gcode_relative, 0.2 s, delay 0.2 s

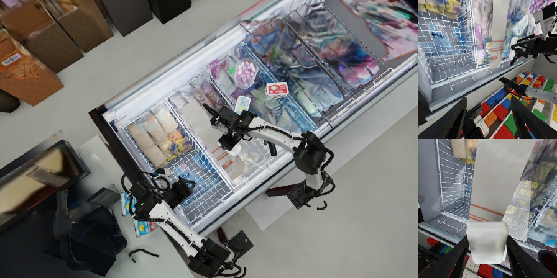R 376 -50 486, 1 26 -96, 24 -94 -25, 60. L 313 205 590, -2 -64 -77, 1 -77 64, 71. Camera 229 166 1620, 18 -14 -97, -60 -80 0

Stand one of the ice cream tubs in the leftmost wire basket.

T1 G91 G1 X-1.8 Y5.7 Z-5.4 A9.4 B2.3 C-2.9 S57.3
T2 G91 G1 X1.2 Y-26.7 Z-3.9 A0.0 B-0.3 C0.3 S71.9
